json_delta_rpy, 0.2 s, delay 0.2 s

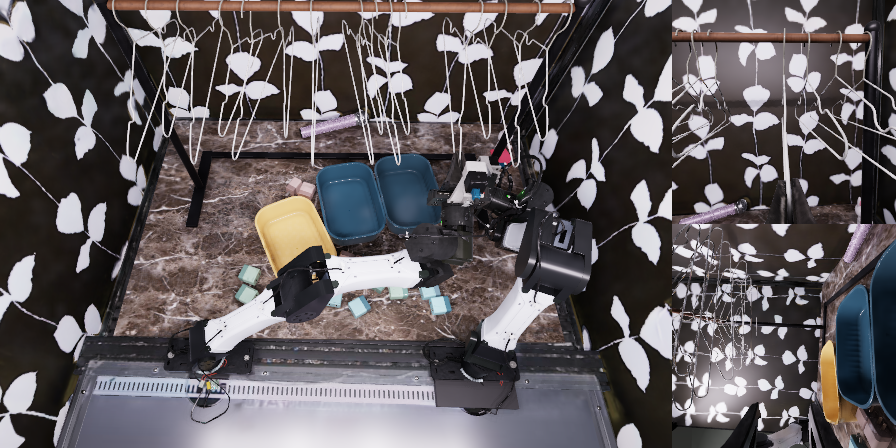R 375 -249 207, 41 91 3, 2 2 -100, 35. L 307 -211 380, 94 -4 34, -4 -100 -2, 4. Camera -170 9 961, 49 1 -87, 3 -100 0

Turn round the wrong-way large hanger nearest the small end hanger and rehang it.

{"right": {"grip": 0.38}, "left": {"position": {"x": 0.5, "y": 0.0, "z": 0.0}, "rotation": {"roll": 0.5, "pitch": 0.0, "yaw": -0.1}, "grip": 0.00}}
